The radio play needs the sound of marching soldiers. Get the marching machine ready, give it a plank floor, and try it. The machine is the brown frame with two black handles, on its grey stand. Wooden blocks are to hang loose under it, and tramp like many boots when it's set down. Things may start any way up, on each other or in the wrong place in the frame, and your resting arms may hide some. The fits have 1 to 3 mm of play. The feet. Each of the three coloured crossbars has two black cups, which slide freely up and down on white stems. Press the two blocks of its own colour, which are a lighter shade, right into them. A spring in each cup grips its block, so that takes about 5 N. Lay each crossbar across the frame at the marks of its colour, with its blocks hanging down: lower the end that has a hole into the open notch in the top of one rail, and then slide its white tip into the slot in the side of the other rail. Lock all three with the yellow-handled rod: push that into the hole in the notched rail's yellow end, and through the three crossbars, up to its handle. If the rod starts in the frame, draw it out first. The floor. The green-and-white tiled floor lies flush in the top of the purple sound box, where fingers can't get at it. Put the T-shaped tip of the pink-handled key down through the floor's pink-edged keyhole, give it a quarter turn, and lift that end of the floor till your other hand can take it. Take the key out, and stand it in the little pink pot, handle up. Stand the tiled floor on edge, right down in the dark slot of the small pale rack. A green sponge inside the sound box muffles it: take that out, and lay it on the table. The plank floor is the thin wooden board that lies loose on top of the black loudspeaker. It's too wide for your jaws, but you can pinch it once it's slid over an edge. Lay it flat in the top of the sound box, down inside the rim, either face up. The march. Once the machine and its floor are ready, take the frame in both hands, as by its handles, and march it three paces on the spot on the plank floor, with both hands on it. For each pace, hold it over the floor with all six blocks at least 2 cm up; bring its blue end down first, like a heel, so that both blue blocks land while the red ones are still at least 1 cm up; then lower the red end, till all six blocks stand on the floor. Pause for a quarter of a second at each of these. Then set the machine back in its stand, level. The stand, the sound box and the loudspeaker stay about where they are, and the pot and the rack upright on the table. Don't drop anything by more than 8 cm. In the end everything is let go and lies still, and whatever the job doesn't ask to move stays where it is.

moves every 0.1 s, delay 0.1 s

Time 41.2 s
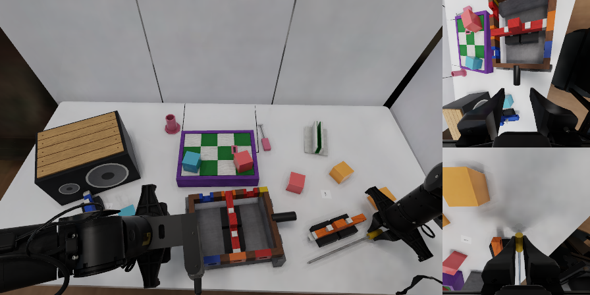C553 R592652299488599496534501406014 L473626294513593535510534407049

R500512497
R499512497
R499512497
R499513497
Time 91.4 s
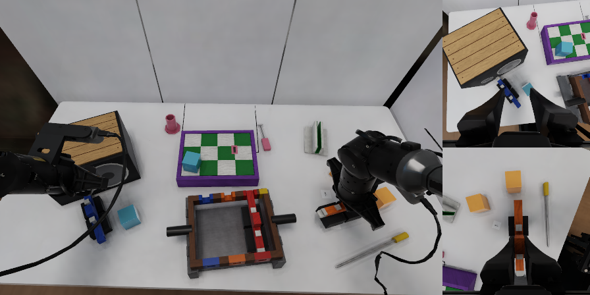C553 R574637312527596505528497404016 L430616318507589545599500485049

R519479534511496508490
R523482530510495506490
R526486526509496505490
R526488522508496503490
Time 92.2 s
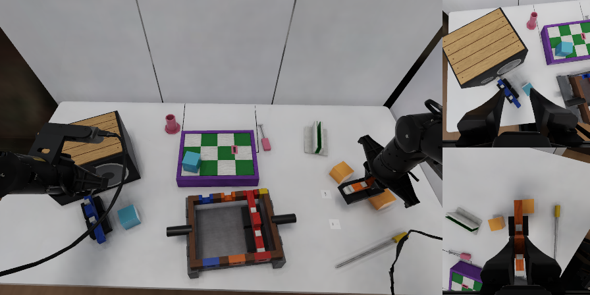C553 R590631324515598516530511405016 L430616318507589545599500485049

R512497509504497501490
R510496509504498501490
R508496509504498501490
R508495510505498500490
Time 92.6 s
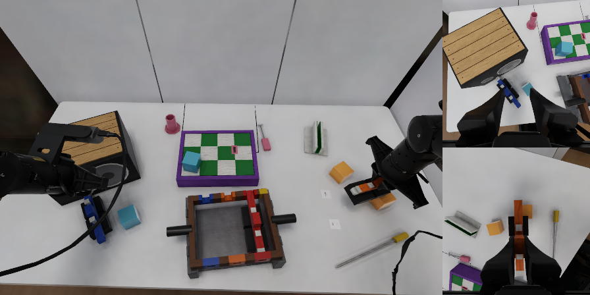C553 R594632323514598516531511405016 L430616318507589545599500485049

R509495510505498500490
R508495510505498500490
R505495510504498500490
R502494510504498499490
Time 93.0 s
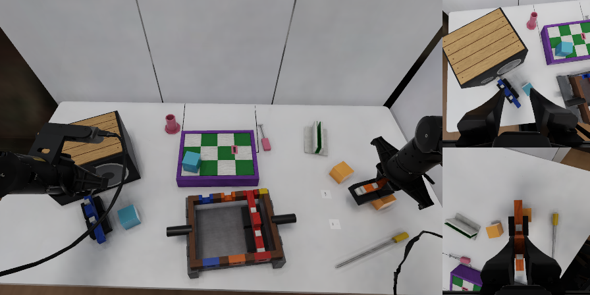C553 R597633323513598516531512406016 L430616318507589545599500485049

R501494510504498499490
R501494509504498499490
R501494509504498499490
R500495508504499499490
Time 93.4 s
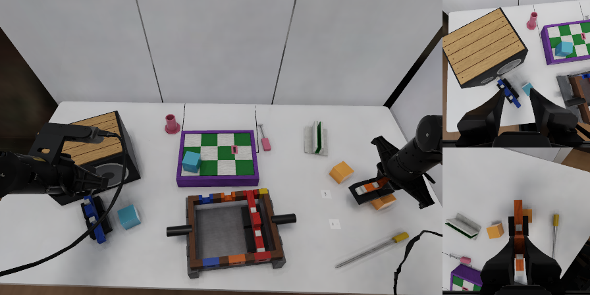C553 R597632324513598517531513406016 L430616318507589545599500485049

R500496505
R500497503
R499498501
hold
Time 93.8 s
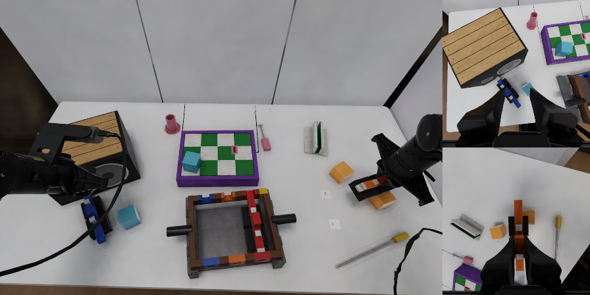C553 R597632326513597520532515406016 L430616318507589545599500485049

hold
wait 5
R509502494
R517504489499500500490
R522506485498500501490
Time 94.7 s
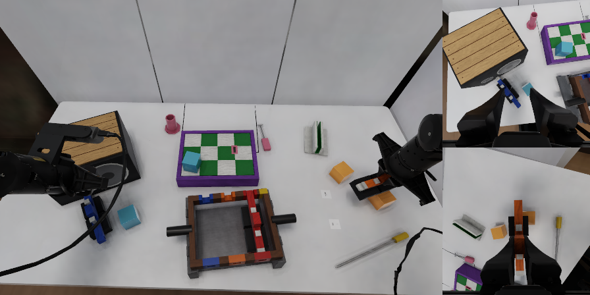C553 R598631325514597521532516406016 L430616318507589545599500485049

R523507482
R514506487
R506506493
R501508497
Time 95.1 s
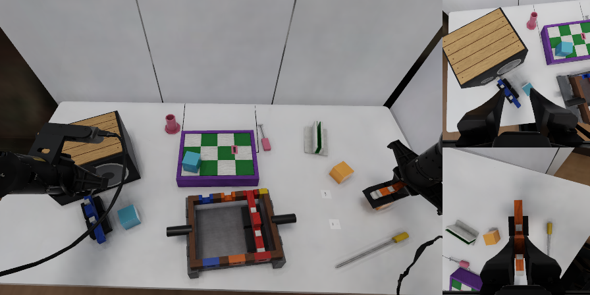C553 R605632321513597519531514406016 L430616318507589545599500485049

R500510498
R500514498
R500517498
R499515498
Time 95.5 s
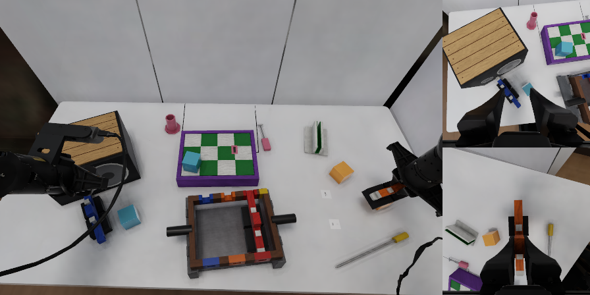C553 R605634321514597521532516407016 L430616318507589545599500485049

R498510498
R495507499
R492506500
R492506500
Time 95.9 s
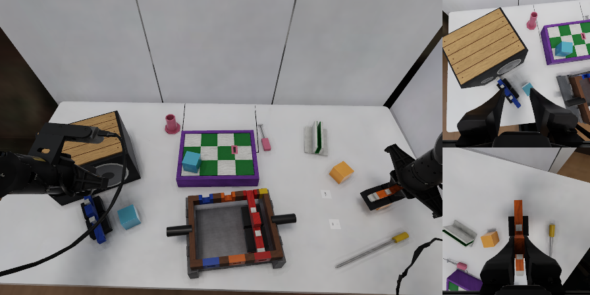C553 R605636321513597521532516407016 L430616318507589545599500485049

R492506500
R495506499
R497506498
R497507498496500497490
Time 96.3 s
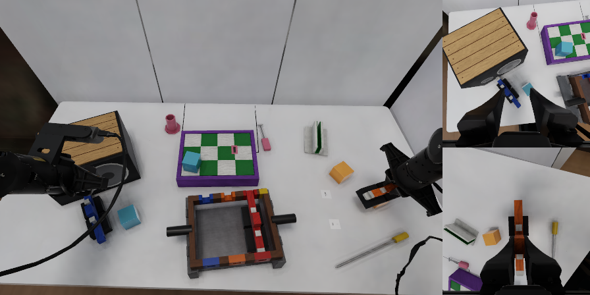C553 R602636322513597521531516406016 L431616318507589545599500485049

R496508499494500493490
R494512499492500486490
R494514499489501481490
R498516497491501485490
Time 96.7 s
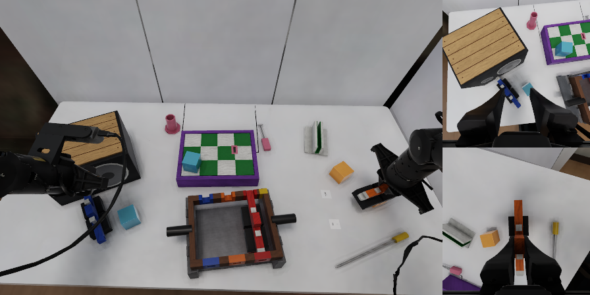C553 R600638324522596517534509406016 L431616318507589545599500485049

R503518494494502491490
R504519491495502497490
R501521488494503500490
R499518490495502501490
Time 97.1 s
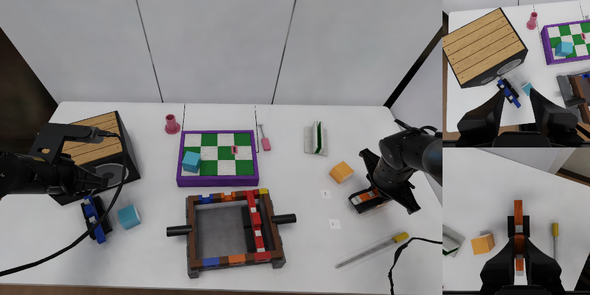C553 R600643324532594512533501406016 L431616318507589545599500485049

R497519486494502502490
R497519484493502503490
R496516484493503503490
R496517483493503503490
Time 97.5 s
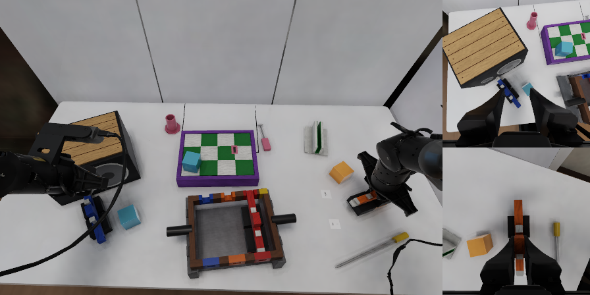C553 R600645323531594511532500405016 L431616318507589545599500485049

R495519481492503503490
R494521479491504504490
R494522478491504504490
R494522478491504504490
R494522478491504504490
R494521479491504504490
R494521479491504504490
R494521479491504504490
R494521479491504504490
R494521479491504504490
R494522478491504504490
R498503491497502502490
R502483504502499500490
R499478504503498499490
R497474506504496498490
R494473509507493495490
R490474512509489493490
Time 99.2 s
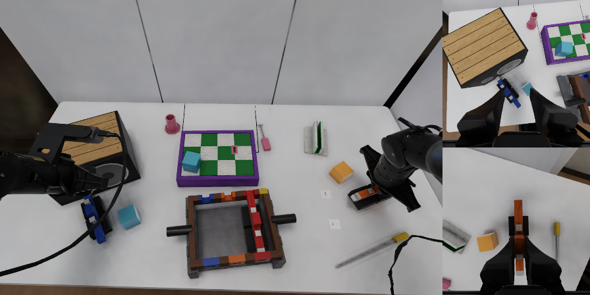C553 R599640325531594515533504406016 L431616318507589545599500485049

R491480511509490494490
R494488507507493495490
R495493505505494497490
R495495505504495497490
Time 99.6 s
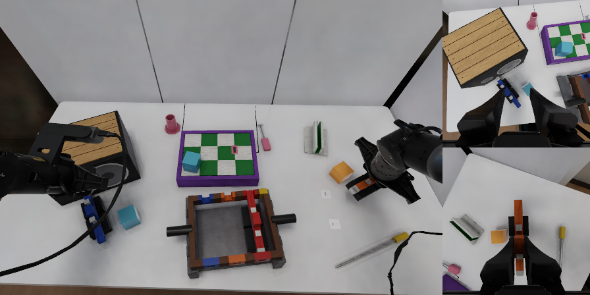C553 R596634329534590528544511411016 L431616318507589545599500485049

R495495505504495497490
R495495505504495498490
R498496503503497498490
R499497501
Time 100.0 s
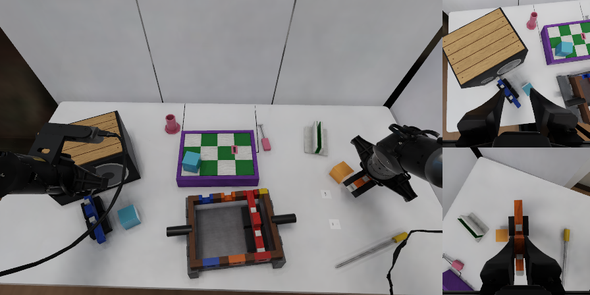C553 R594633330535588533548513413016 L431616318507589545599500485049

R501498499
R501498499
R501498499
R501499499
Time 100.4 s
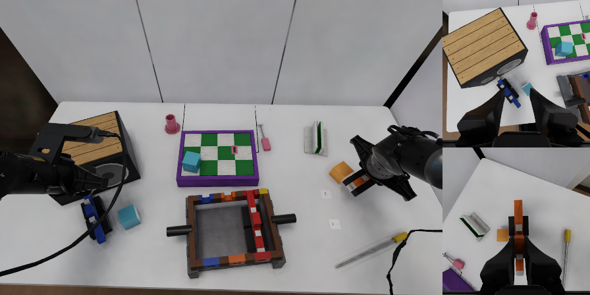C553 R594632331535587534549514414016 L431616318507589545599500485049

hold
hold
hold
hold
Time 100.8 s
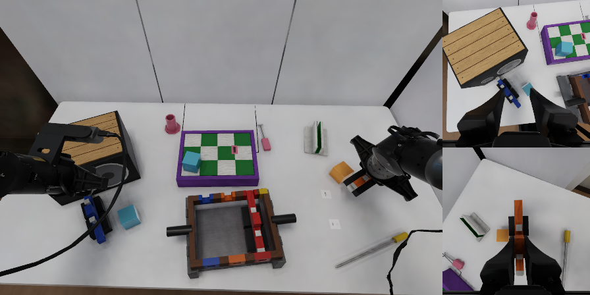C553 R594632331535587535550514414016 L431616318507589545599500485049

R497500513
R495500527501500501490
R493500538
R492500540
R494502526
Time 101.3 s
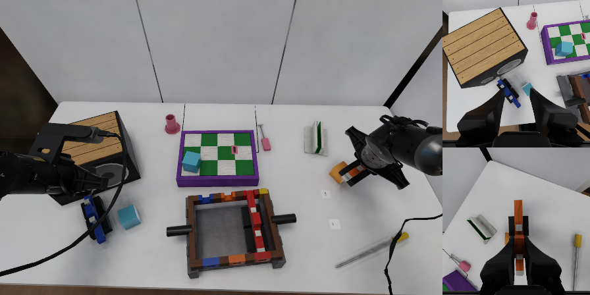C553 R592632340535586537551516415016 L431616318507589545599500485049

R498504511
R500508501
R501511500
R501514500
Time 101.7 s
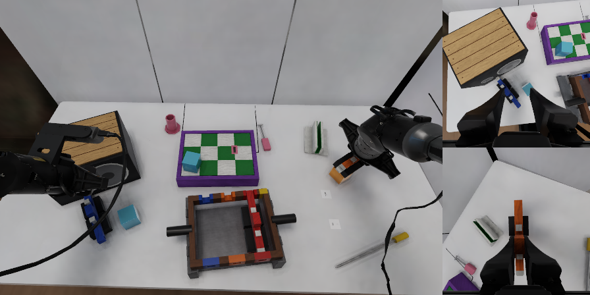C553 R591632345534586537551516416016 L431616318507589545599500485049

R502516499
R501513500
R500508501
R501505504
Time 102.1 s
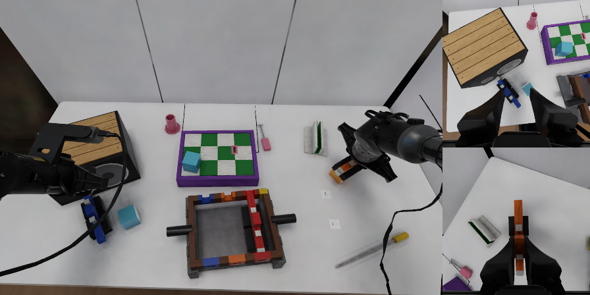C553 R591636344535587536550515415016 L431616318507589545599500485049

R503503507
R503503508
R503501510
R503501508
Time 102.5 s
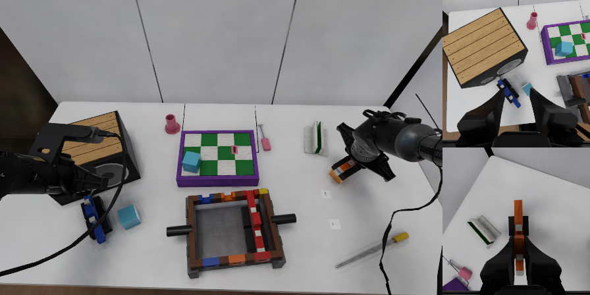C553 R591637345535587536550515415016 L431616318507589545599500485049

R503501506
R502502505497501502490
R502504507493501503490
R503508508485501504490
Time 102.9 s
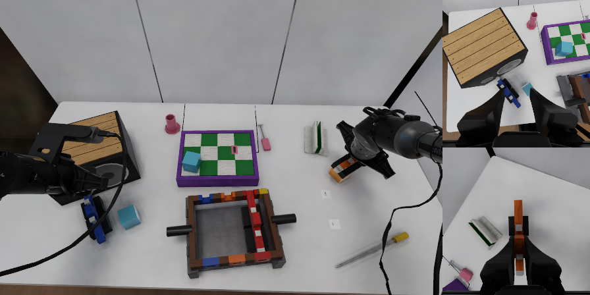C553 R592637347534587535551515415016 L431616318507589545599500485049

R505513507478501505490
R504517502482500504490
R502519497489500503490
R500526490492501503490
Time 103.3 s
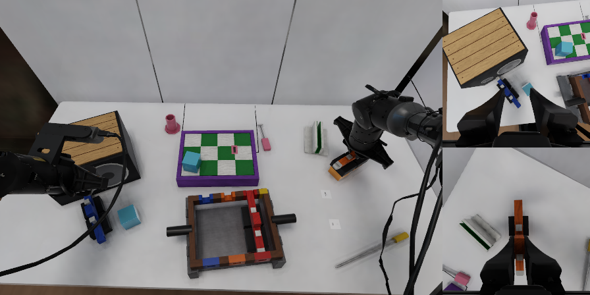C553 R592640350530593520550503414016 L431616318507589545599500485049

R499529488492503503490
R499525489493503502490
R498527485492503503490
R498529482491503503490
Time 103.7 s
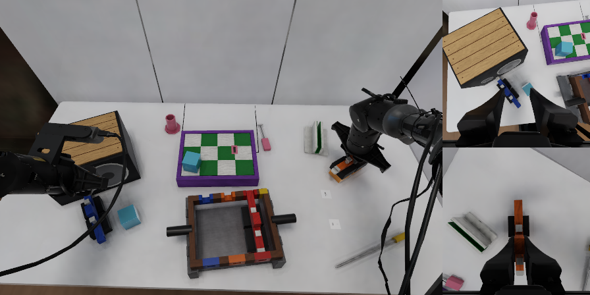C553 R592644349529594517550500414016 L431616318507589545599500485049

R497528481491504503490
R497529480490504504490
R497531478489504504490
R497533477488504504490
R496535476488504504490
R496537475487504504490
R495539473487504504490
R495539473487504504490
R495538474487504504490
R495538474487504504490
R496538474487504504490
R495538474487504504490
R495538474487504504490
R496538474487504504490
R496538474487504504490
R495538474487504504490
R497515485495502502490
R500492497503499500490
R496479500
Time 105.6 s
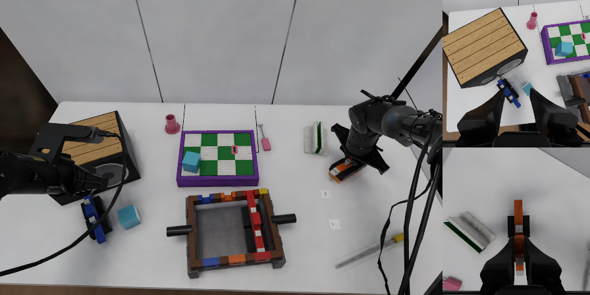C553 R592645349529594516550499413016 L431616318507589545599500485049

R493467504500498500490
R482460509502495501490
R469461512504491501490
R454462512505487502490
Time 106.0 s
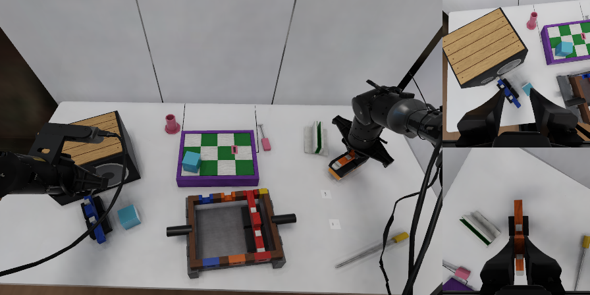C553 R589636350529594520553502415016 L431616318507589545599500485049

R444463512506485502490
R446467508505485503490
R452472504504487503490
R457476501503488502490
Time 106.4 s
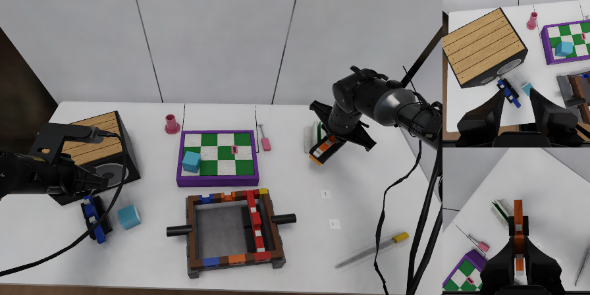C553 R574626354524593529565507424016 L431616318507589545599500485049

R470482500502492502490
R470483498502492502490
R466482496502490502490
R460480495502489502490
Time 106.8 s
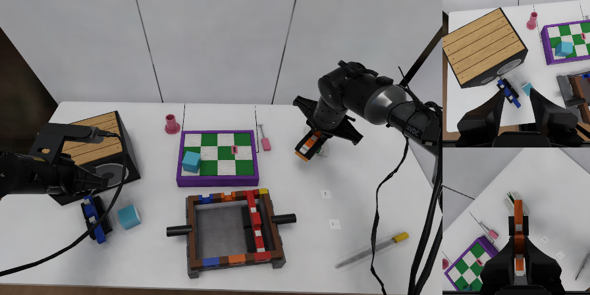C553 R561620354519592535573510433016 L431616318507589545599500485049

R467483496502491502490
R468484493501491502490
R465484490501490502490
R461483487501488502490
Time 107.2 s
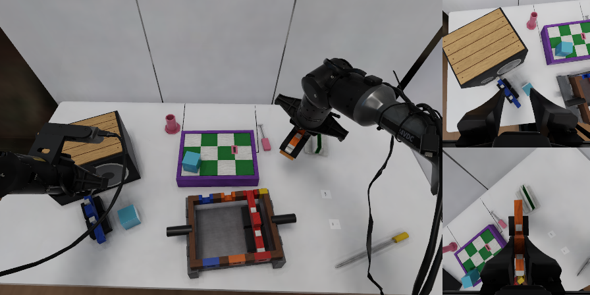C553 R550616353513591538580512442016 L431616318507589545599500485049

R468486490501490502490
R469487487500490502490
R467488483499489501490
R463488479499488501490
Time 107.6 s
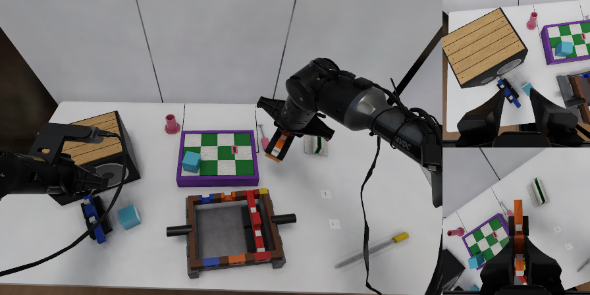C553 R539613349508591540587514452016 L431616318507589545599500485049

R469490483499490501490
R471491481499490501490
R470492477498489501490
R469493473497487500490
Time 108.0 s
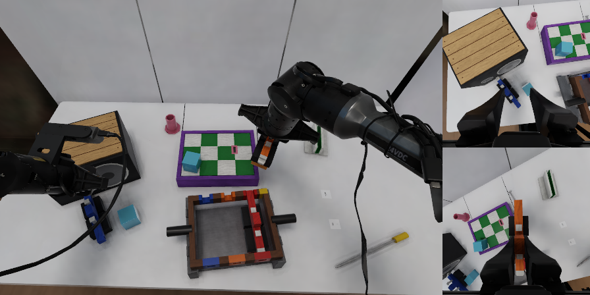C553 R528611343503592540592513463016 L431616318507589545599500485049

R474495477497489500490
R477498474497489500490
R477499469496488499490
R475501464495487498490
